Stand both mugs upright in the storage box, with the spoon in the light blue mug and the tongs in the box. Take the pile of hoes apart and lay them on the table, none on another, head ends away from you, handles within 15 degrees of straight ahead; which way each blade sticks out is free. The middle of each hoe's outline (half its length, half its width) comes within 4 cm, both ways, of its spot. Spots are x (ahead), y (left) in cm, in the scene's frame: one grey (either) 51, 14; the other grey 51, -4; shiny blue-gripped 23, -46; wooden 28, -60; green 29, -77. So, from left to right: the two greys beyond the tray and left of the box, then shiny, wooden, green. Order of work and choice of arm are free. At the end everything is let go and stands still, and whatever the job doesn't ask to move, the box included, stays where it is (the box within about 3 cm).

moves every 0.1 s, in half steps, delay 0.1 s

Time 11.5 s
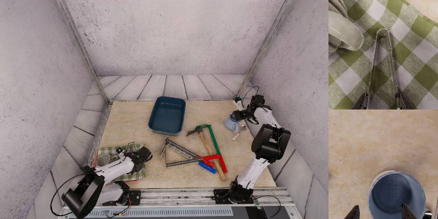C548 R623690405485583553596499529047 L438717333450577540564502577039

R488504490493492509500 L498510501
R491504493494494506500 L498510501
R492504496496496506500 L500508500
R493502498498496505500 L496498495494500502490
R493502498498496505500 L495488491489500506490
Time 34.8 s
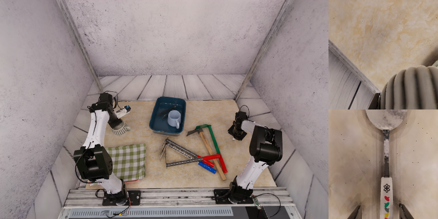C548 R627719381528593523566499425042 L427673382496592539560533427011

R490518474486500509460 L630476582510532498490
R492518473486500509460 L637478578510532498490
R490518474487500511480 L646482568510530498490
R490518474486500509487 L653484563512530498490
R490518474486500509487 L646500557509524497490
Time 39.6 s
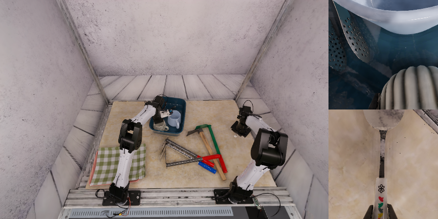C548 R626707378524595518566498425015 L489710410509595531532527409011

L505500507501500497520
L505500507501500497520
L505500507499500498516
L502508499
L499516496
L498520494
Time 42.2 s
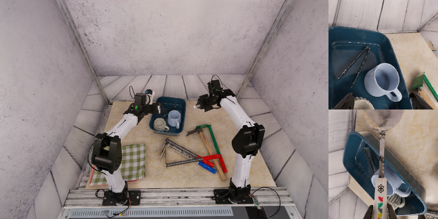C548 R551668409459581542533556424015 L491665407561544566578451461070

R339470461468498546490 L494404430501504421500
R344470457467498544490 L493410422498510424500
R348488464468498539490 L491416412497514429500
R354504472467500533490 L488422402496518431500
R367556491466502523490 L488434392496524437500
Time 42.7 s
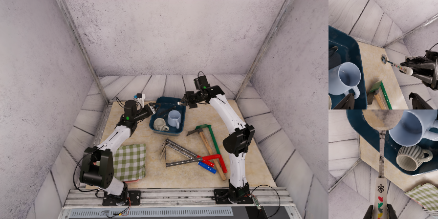C548 R522655403437571533520555419015 L489652394574516565547418467070

R379596508468502516490 L490440384495528440500
R416610516473502508490 L490450378493530447500
R445600524481502507490 L491460371493532451500
R471582525489502506490 L489474370492532460500
R481574524495500504490 L489488372492532467500
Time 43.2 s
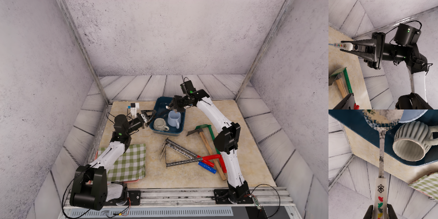C548 R506666403432570523516545412015 L487645372584493554511405471070

R485576523 L490500391491526476500
R487574522 L493508405493522481500
R490574519 L494510432496516489500
R494572519 L494512453497510492500
R496572518 L494508472501506496500
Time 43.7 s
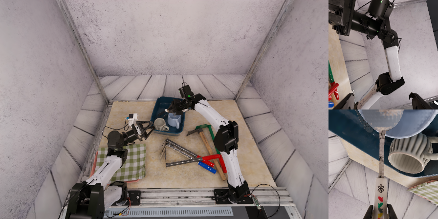C548 R505676404433571522516542411015 L485646355589484543493403478070

R498566518 L496508482
R498564513502496506490 L496508489
R500562511502496506490 L497508491
R502560506501496504490 L497510492
R503556503501498502490 L495512493
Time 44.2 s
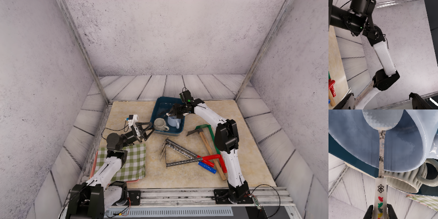C548 R508688406433571521515541410015 L485645353589482541491403478070

R500546500 L495512493
R501542496 L495512493
R502540495 L495512493
R502538495493498498490 L496512495
R502520495493498498490 L498510494
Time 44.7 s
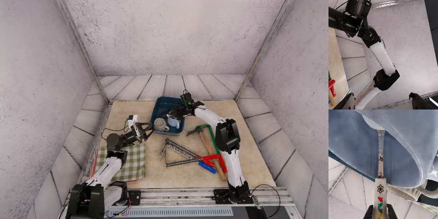C548 R508691406432569523515544411015 L485646352589482541491403479070

R502502493493498498490 L498506494
R502502493493498498490 L498506494
R499504496 L499506496
R499514496 L499506496
R497516497 L499508496
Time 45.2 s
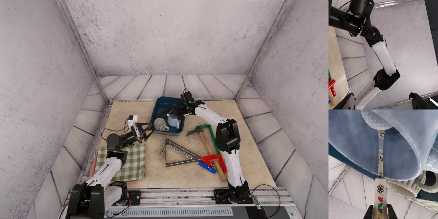C548 R509689406432570522515542411015 L485646352589482541491403479070

R497516499 L499506496
R496516499 L499508496
R496514499 L499508496
R496514499 L499508496
R496514499 L499508496
R496514499 L499508496
R496514499 L497506497
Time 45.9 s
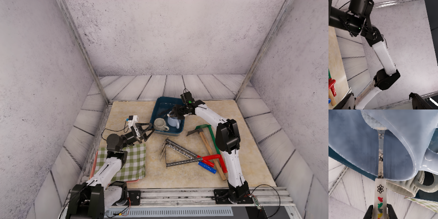C548 R509689405432571521515541410015 L485646352589482541491403479070

R496514499
R496514499
R496514501
R496514501
R499514503
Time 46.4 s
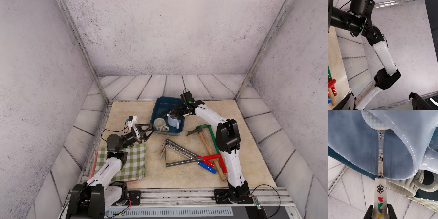C548 R509689405432570520516541410015 L485647352589482541491403478070

R499512503
R499510503
R499512503
R499508503500502500523
R501504502500502500523
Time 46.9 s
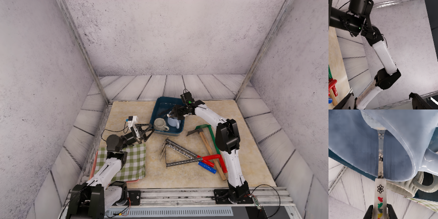C548 R508690405432570520516541410016 L485647352589482541491403477070

R501500502500502500518
R502500499
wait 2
R510496492497500499500
R518492485495498498500
R536476481499496496500
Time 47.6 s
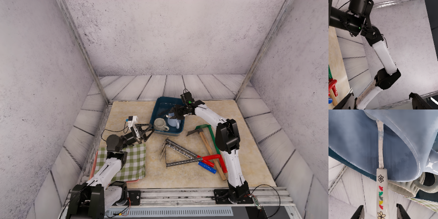C548 R509690406431570520516542410036 L485647352589482541491403477070

R553456476501494496500
R559442468512486491500
R557434458523476487500
R541450436533458479514
R526474418537444472514
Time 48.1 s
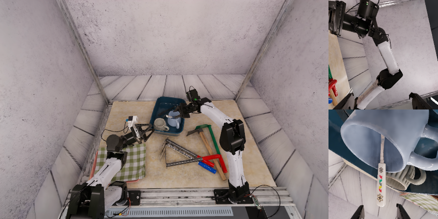C548 R518683404433571520523546414039 L485647352589482541491403477070

R520498408541434466508
R514510399542426463500
R512512393545420465500
R515506395547416466500
R520504397548414468500
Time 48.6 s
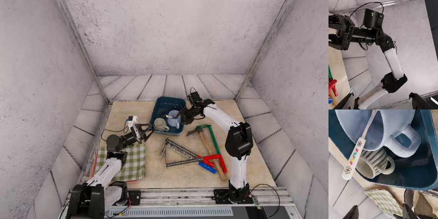C548 R521683388439578512561556444049 L485647352589482541491403477070

R525504399548412468500
R526508401547410470500
R526510401544410469500
R526512403543410472500
R525512404541408472500
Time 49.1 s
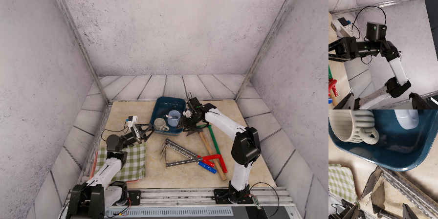C548 R523684373447585504584553494049 L485647352589482541491403477070

R526512408539408473500
R525512412537408474500
R526514414537408474500
R527514416535408474500
R526514420533406475500
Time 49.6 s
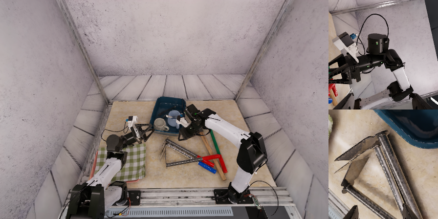C548 R525687356459591498575535557049 L485647352589482541491403477070

R526512425533406475500
R526514427532406476500
R528514426531406474500
R530512430527410475500
R531510433525414476500
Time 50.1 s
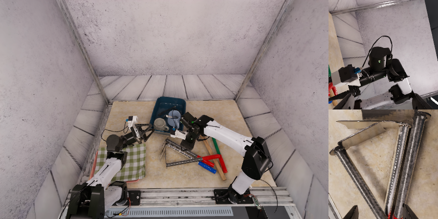C548 R527690344470595497538515591049 L485647352589482541491403477070

R532508442520428480500
R530506449515438482500
R528504460510456486500
R524504466506470487500
R524504472502482489500
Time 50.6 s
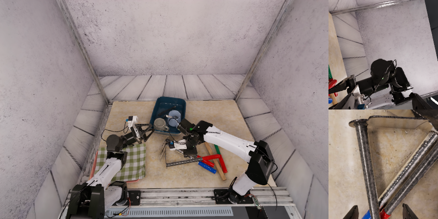C548 R528691336479598499494499600049 L485647352589482541491403477070

R522502477501490491500
R520500480499494492500
R520500480497496492500
R518500481497496492500
R518500481497498492500
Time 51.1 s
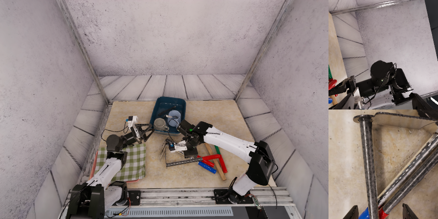C548 R529691335480598500489498599049 L485647352589482541491403477070

R518500481498498494500
R518500481498498494500
R518500481498498494500
R517500481498498494500
R517500481498498494500
R517500481498498494500
R517500481498500494500
R517500481498500494500
R515498484498500494500
R513500484498500494500
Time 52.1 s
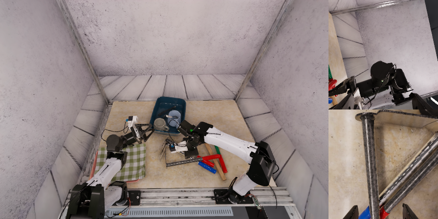C548 R530691335481598499488498599050 L485647352589482541491403477070

R512500485498500494500
R512500485
R512500487
R512500487
R512500487
R512500487
R512500487
R510500488
R507500491
R504500494
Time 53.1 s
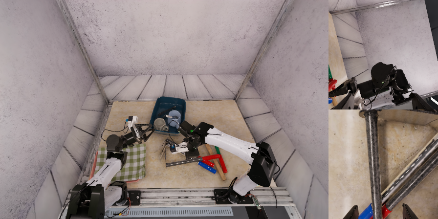C548 R531691333482598499487499599050 L485647352589482541491403477070

hold
hold
hold
hold
R479522506504500505500
R459544511509498512500
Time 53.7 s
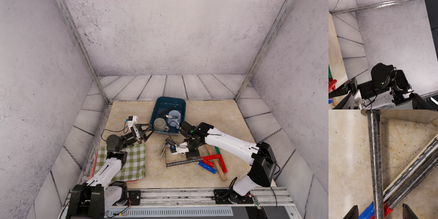C548 R531691333484599498488499599050 L485647352589482541491403477070

R456574501508496510500
R458590496505496507500
R464588496504496505500
R468582501501498504500
R475568507501500504500
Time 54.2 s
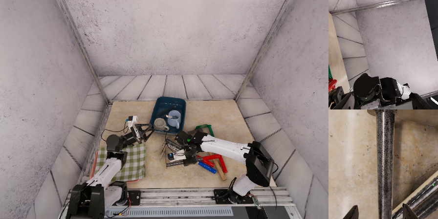C548 R529704329483599498484499599050 L485647352589482541491403477070

R479558508501502502500
R486544507
R489536504
R489524506
R491518505
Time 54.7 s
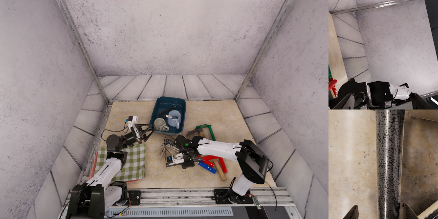C548 R527714328483599498484500599050 L485647352589482541491403477070

R491508505
R493500505
R495500504499498498460
R494500506499498498460
R491500505500498500470
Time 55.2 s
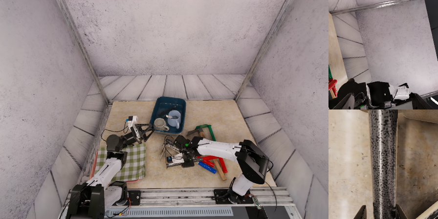C548 R527714328483599499484499599027 L485647352589482541491403477070

R491500505500500500479
R490500508500500500479
R490500508500500500479
R498492501497500497490
R507482495493500492490
R508460493493500492490
R507438495495500493490
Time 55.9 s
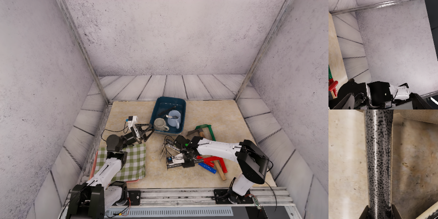C548 R528713327485599497484501599022 L485647352589482541491403477070

R497416503
R492400507501500502490
R487396511505500507490
R486404509506500511490
R493434505505500507490
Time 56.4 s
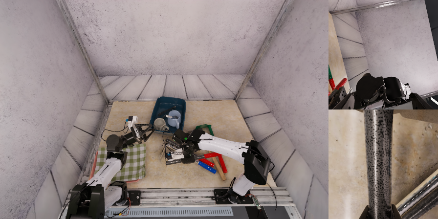C548 R526701328486599496484501599022 L485647352589482541491403477070

R498460501
R498478501
R497480503
R493480505
R492480507
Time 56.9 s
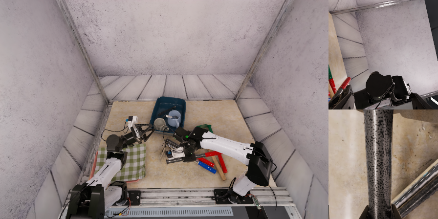C548 R527695328485599497484501599022 L485647352589482541491403477070

R492480507
R492480507
R492480507
R492480507
R492480507
R492480507
R491484505
R495490504
R498496501
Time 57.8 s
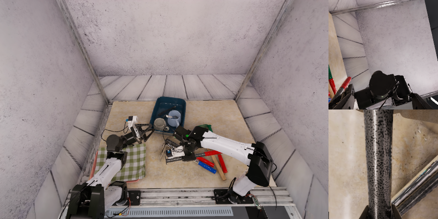C548 R526693329483599498484499599022 L485647352589482541491403477070

R498496501
R498496501
R498496501
R498496501
R498496501
R499496503
R499496503
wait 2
R482488509498516511490
R468476516497530522490
R456452531495550540490
R448432544496564553490
R443418559494574564490
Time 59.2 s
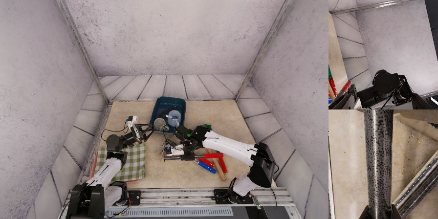C548 R523689329474597499498500600022 L485647352589482541491403477070

R440416564491576569490
R437420568484572574490
R435424568479570576490
R434420571474564582490
R431412574474560586490
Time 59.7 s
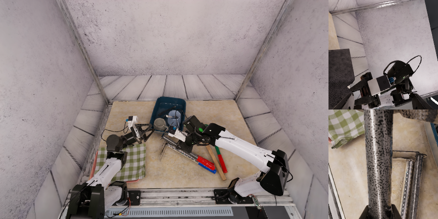C548 R516675340443581514541514590022 L485647352589482541491403477070

R433404573473552591490
R435396573474546592490
R442392568471538596490
R450390563472532598490
R462384552470524598490
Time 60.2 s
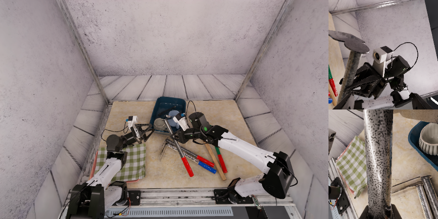C548 R509666351421556525557551565022 L485647352589482541491403477070

R471376543472518598490
R482368528474508597490
R494364517477502596490
R507368502478494591490
R519370489481488588490
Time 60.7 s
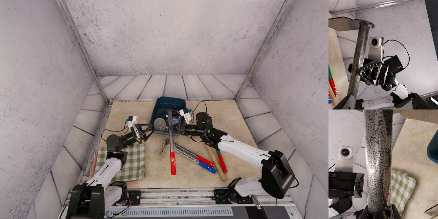C548 R506658358408527529537584540022 L485647352589482541491403477070

R529380479484482578490
R536390470486480571490
R537406467491482558490
R537424467496484548490
R530436472503488537490
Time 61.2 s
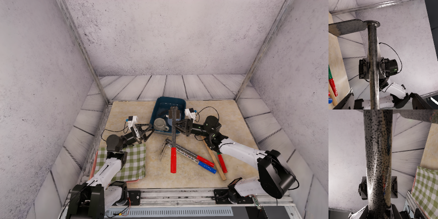C548 R511647357403496523501598518022 L485647352589482541491403477070

R527444480507492531490
R520452484511496524490
R516458490511498519490
R515464495512500517490
R513468495514502514490
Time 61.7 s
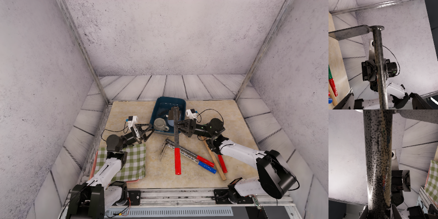C548 R513644354402488518490599513022 L485647352589482541491403477070

R514470497514502514490 L509500495500504500500
R515472499513504512490 L516500490500506500500
R514472497513504512490 L535500474500516500500
R513474500511504513490 L550500463500522500500
R513474500513504512490 L559500453500528500500
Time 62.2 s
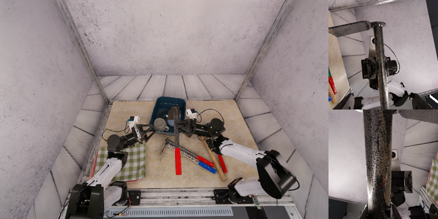C548 R513643354402487518490598514022 L486647351590482539491403478070

R513474500513504512490 L560500448500528500500
R513474500513504512490 L551500454500526500500
R513474500513504512490 L543500459500522500500
R513474500513504512490 L528500471500516500500
R513474500510504511490 L520500478500512500500
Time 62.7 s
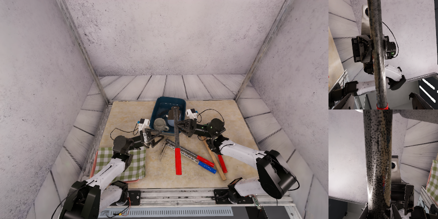C548 R513643354402487518489598514022 L498647341596482522487403480070

R510474498510502511490 L512500487500506500500
R506476498510502509490 L507500491
R506478498509502507490 L504500494
R504482499509502507490 L503500497
R504484499508502505490 L503500497
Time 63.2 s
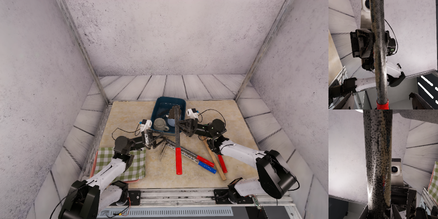C548 R514642354403484518487598516022 L500647339597482518486403480070

R504484499508502505490 L503500497
R504484499508502505490 L503500497
R504484499508502505490 L505500496
R504484499508502505490 L503500497
R504484499508502505490
R504484499508502505490
R504486499508502505490
R504488501506502504490
R503494501
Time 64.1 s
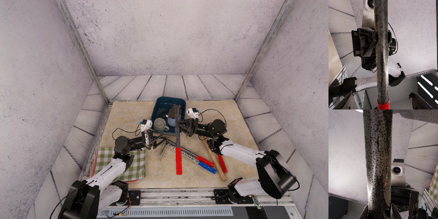C548 R514641353403482518485597518022 L500647339597482518486403480070

R501496502
hold
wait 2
L522496513500498500500
L542492527500494500500
L567488533500494500500
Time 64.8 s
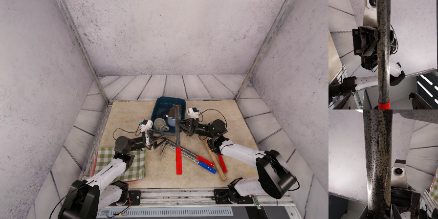C548 R514640353403481518485597519022 L502647338597483516486403481070

L581480534502494499500
L574480528504496499500
L562482524504496499500
L538486522504494499500
L525486516504494499500
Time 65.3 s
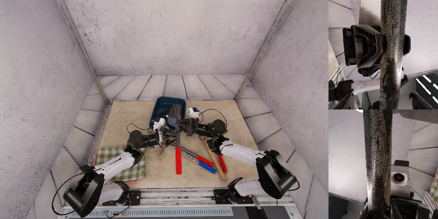C548 R515640354404481519485597519022 L517645340598484512486402483070

L512488515504494499500
L507490514504494499500
L504492516504494499460
L503492514504494499460
L504492511504496499460
